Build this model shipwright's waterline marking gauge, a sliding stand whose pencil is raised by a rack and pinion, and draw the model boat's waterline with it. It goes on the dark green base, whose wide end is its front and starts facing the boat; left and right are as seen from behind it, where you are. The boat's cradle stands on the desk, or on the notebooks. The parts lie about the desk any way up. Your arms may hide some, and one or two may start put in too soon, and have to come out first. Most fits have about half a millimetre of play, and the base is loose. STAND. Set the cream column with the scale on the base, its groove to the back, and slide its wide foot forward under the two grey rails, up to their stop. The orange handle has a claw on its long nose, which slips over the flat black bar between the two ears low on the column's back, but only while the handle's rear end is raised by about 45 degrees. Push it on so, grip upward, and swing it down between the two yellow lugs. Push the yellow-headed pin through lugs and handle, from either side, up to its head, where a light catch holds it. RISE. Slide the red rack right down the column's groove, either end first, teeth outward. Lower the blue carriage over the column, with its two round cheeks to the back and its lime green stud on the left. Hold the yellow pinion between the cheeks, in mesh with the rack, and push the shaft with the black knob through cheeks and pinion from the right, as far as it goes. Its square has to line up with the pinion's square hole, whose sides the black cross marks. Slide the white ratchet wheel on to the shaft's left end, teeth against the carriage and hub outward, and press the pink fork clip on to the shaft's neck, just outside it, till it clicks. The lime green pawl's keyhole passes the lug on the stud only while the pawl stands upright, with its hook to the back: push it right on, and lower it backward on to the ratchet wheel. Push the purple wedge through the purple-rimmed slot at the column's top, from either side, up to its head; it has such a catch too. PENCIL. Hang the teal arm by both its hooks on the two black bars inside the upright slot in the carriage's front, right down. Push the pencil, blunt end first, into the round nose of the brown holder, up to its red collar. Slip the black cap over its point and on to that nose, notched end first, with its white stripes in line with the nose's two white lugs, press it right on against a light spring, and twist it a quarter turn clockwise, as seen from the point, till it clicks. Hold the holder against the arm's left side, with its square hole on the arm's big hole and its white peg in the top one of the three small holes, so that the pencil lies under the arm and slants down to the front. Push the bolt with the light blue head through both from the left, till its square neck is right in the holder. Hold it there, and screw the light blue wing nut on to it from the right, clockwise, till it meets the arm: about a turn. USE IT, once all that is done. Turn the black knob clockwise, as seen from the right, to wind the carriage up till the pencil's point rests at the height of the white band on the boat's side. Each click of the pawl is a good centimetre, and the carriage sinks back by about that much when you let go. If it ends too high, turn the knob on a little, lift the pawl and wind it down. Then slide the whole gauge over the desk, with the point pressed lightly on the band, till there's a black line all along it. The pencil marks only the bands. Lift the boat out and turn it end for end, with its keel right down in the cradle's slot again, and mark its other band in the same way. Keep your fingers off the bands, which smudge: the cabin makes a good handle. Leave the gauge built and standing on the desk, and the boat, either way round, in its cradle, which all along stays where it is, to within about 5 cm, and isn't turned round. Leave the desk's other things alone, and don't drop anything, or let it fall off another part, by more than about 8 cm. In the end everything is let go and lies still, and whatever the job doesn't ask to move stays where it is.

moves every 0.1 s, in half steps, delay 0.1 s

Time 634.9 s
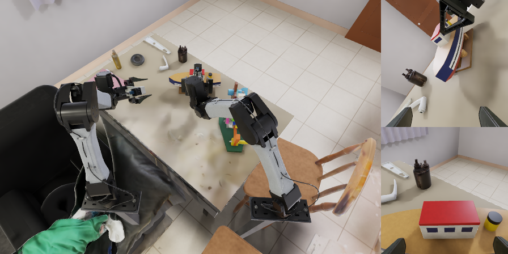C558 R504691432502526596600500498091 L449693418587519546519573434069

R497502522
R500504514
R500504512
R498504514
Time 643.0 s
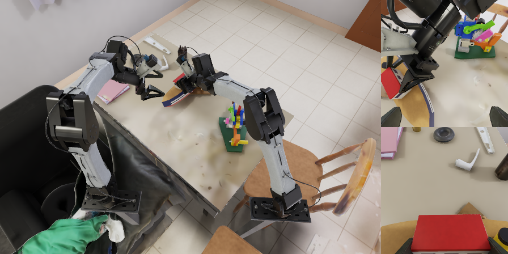C558 R485689424440559555565494576070 L472663392586550511512501401091

R479388432511436522490 L503486494
R482390427511434524490 L501486494
R485390421510434528490 L501484494
R489390416510434530490 L501484494
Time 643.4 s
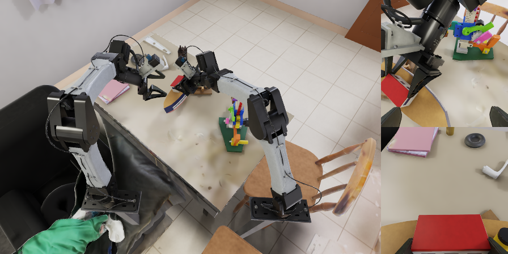C558 R483685417426556537544498590070 L472663392586550511513499401091

R495390408509432534490 L501488494
R499392403507432535490 L503494496
R506396402505434537490 L503500496
R509402404503440537490 L503504496
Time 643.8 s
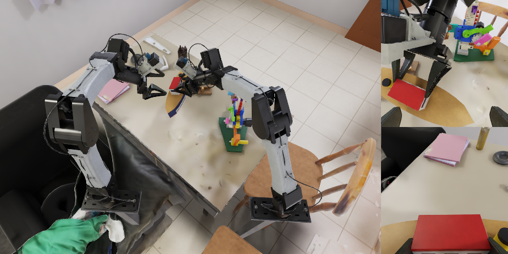C558 R482679409414548518521501598070 L472661392586550512514501401091

R510408413503446535490
R512418427502458529490
R514422431500462528490
R517424436498466528490
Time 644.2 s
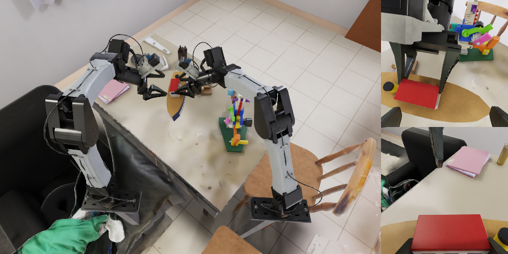C558 R481675403409542506506500600070 L472661391586550512514501401091

R519424436498468528490
R521426436496468526490
R521430436496468526490
R521430436496468526490
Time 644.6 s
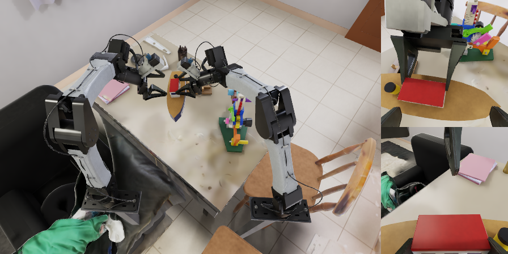C558 R482673400407538500500500600070 L472661391586550512513501401091

R521430438496468528490
R520432440494472525490
R520434446495476523490
R519438448495478520490
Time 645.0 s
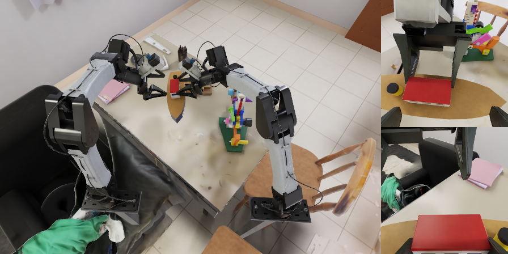C558 R482671399406535496495499600070 L472661391586550512513501401091

R519442450495478520490
R519444452495480520490
R518442454495480520490
R514444458495480520490
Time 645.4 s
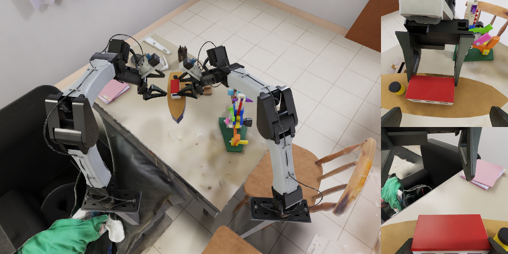C558 R483670397406534495494499600070 L472661391586550512513501401091

R507454463496482518490
R501472466494482513490
R498490473493486509490
R496502483493490507490
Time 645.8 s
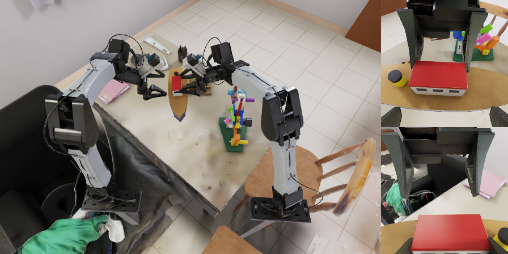C558 R485663394405528490489499599070 L472661391586550512513501401091

R495506489495494503490
R497508494496496501490
R496508497
R496508499
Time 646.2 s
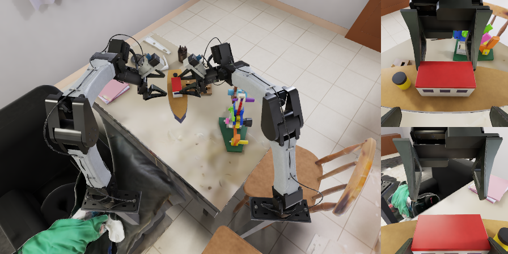C558 R485663393404526487486499599070 L472661391586550512513501401091

R498508502
R498510502
R498508502
R497508504
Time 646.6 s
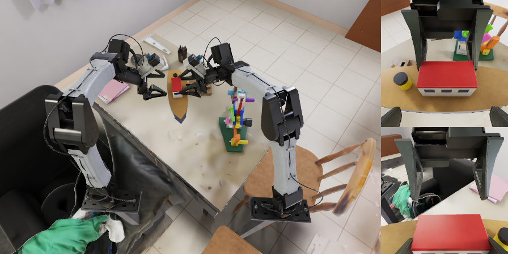C558 R485663392404526487486500599070 L472661391586550512513501401091

R497508504
R499506504
R499506504
R499506504
R497506504
R499506504
R499506504
R499506504
R497506504
R498502502
hold
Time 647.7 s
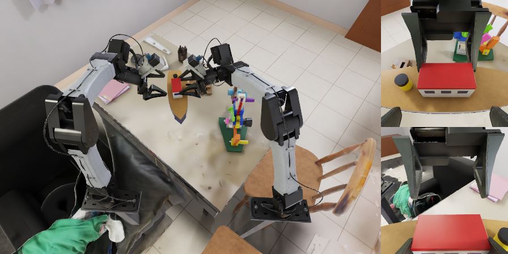C558 R485664393404526487486501599070 L472661391586550512513501401091

R500496502
R500496502
R500496502
R500496502
R500496502
R500496500
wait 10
L514512502500500500494
L524522503498500498494
L522524499
